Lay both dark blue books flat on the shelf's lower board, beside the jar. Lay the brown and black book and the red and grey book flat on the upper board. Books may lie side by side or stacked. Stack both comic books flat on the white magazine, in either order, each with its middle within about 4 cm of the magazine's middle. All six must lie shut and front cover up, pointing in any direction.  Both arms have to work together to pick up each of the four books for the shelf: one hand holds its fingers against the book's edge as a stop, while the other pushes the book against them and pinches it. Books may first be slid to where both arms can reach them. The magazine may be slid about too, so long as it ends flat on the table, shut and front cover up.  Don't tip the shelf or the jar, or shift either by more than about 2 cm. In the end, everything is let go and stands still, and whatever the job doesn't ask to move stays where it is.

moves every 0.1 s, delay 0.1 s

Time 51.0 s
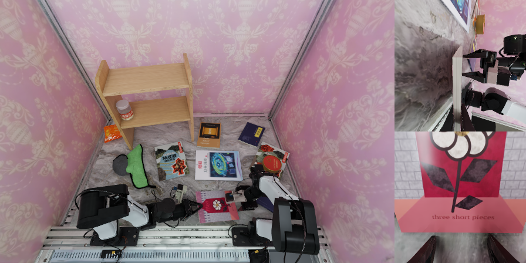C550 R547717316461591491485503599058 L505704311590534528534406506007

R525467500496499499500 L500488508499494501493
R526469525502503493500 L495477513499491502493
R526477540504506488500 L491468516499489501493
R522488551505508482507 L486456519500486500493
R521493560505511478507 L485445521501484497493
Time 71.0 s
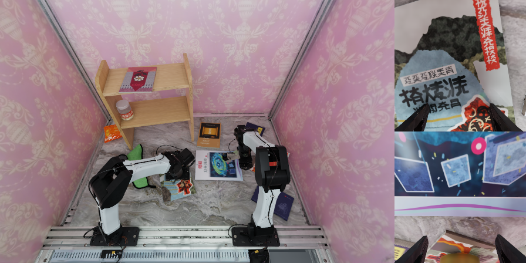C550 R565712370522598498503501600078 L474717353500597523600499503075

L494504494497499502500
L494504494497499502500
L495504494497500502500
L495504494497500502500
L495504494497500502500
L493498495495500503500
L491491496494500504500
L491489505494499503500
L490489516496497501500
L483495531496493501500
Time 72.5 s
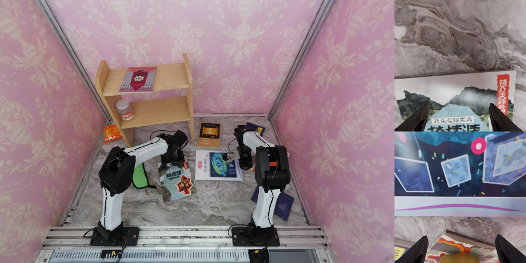C550 R565712370522598498503501600078 L463713379495598519597501523075

L487502528497493500500
L493505516497496500500
L497505504497498500500
L498504499497499500500
L499501497498500500500
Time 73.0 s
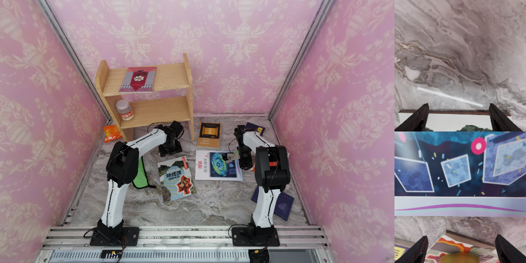C550 R565712370522598498503501600078 L460714387493598518596501529075

L500500497499500501500
L500500497
L499500497
L498500498
L498500498
L498500498
L499500498
L498500498
L499500498
L498500498
L499500498
L498500498
L499500498
L498500498
L501506497499502500500
L504512496499504500500
L504517496499504500500
L503520497500503500500
L503523496499502500500
L502527495498502501500
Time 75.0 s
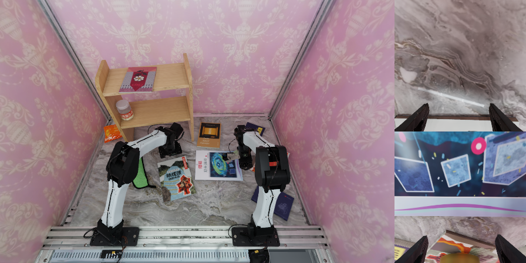C550 R565712370522598498503501600078 L460718387493598518596501528075

L502520494498501500500
L502515492498499500500
L503517484496499500500
L504519478494500501500
L506520469491501500500
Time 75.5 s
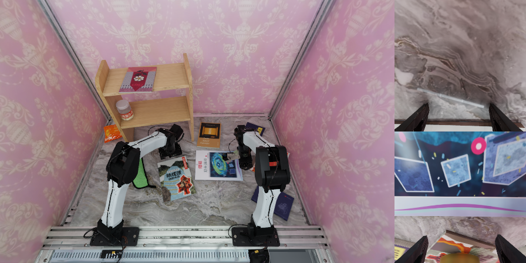C550 R565712370522598498503501600078 L460719386493598520596501529075

L509521462489502500500
L511521456488503499500
L513521450486504499500
L514521445485505499500
L514520441484505499500
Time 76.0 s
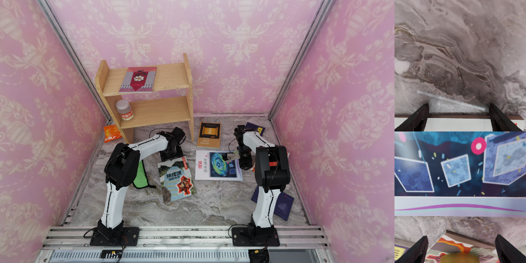C550 R565712370522598498503501600078 L462719382493597523596501527075

L514520437484506499500
L512520434484506500500
L510520434485505501500
L500500500500500500500
L500500500
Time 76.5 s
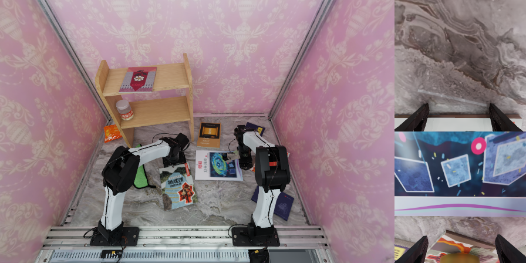C550 R565712370522598498503501600078 L467719373494597523598501522075

L500500504
hold
hold
hold
L497508499497498499500
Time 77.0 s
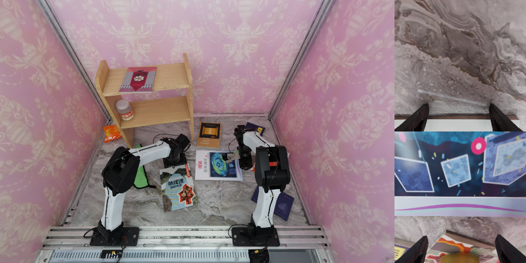C550 R565712370522598498503501600078 L468719373494597523598500522075

L495515498494496499500
L495517492493497499500
L496518486492498500500
L497519477492500500500
L498520469490500501500
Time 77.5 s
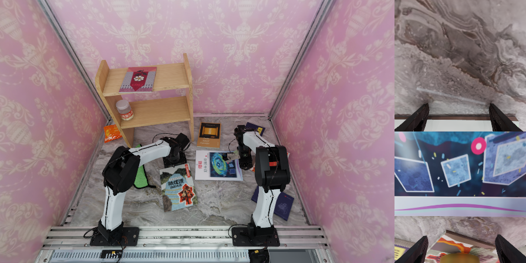C550 R565712370522598498503501600078 L468719373495598521597500524075

L500520463490501501500
L500520458489502501500
L503520448487503502500
L506520441486504501500
L507520436484505501500
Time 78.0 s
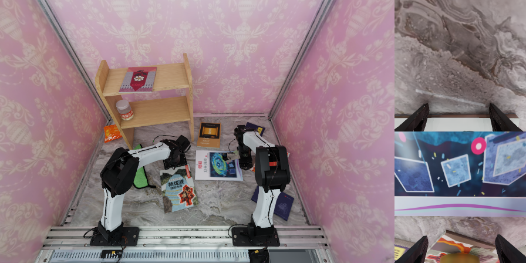C550 R565712370522598498503501600078 L469718370495597524597500523075

L507519433483505500500
L507519433483506500500
L506518432482506500500
L504518433482505501500
L502517436483505501500
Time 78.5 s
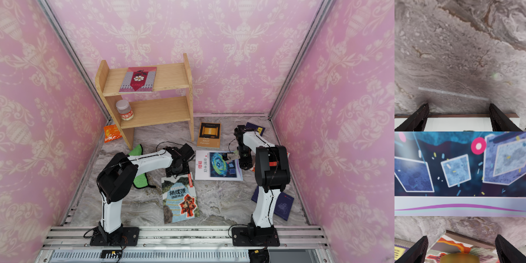C550 R565712370522598498503501600078 L473719357497598522599500516075

L499517441483504502500
L497516445483504502500
L494516451484503502500
L492516455484502503500
L493511465487502502500
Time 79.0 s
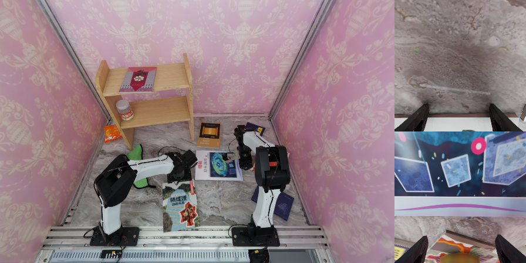C550 R565712370522598498503501600078 L475719350498598519599500512075

L495506476489502501500
L496502486492502501500
L496498495495502500500
L496493500497501500500
L498488504499501499500
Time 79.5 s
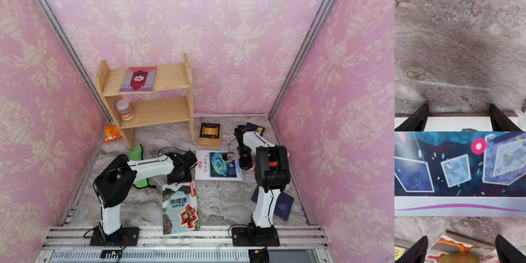C550 R565712370522598498503501600078 L475718348498599515599500512075

L499489505
L501492504
L499498499501501500500
L498503496501501501500
L498504496
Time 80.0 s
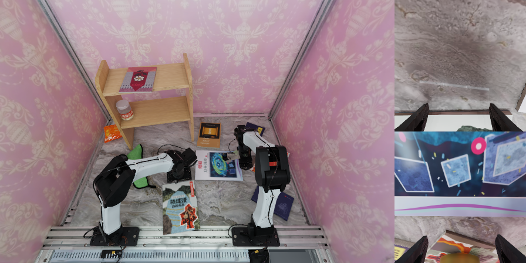C550 R565712370522598498503501600078 L476716350499599515599499513075

L497504497
L497503498
L497502498
L497502498
L497503498
L497502498
L497502498
L497502498
L497502498
L497502498
L498502499
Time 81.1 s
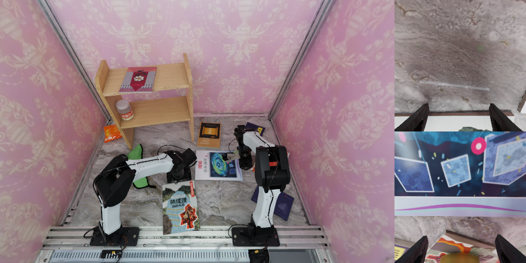C550 R565712370522598498503501600078 L475718349498599515599500513075

L499500500
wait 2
L501498500
L501498500
L501498499
L501498499
L501498499
L501498499
R502506499500502501500 L499487498499501500500
R505512498500503501500 L498475497497501500500
R504517498500503501500 L496467492496502497500
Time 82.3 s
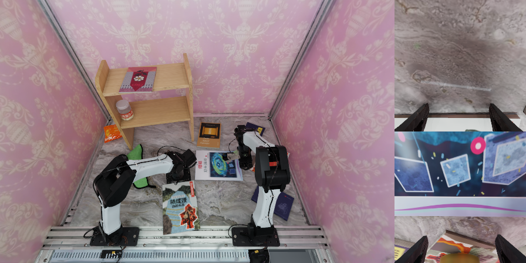C550 R565713370521598498504501600078 L474718348496599514599502513075

R502519499 L496461488496502493500
R499522500 L500464484497503486500
R498525498499501501500 L503471483497503480500
R494525494497500502500 L497479473494504476500
R491523493496500502500 L496481468493504471500
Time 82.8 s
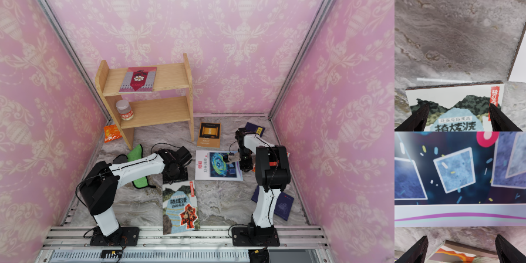C550 R566718369521598498505501600078 L472707342511599512599488510075

R485515496496500503500 L492478458493506466500
R481512498496501504500 L491475452495508462500
R474513497496501505500 L489477450497509462500
R468513496495501506500 L489481450498509464500
R466513494495502506500 L494485462500508469500
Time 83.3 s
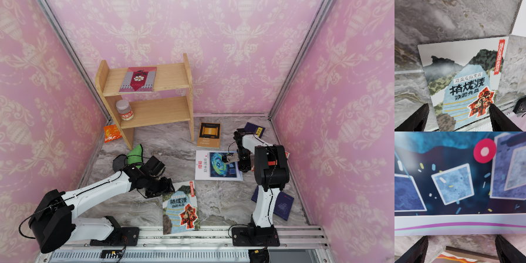C550 R563718369521598499506500600078 L461702322545589504589454508075

R466513493495503506500 L497488470501507474500
R461513492496504506500 L502496483503505480505
R456513492496505506500 L504503491504504484505
R453513493496506506500 L505512496502503490500
R452513493496506506500 L505516500500502494500
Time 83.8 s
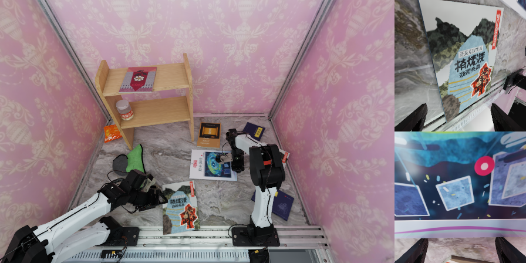C550 R553718369520598498509500600078 L456706313561579503579439506079

R452513494496507506500 L506509501499502496500
R451512495496507507500 L505502501499502496500
R452512495496507506500 L506495503501502495500
R453513495497506506500 L506493503501502495500
R454512494497506505500 L506493502501502495500
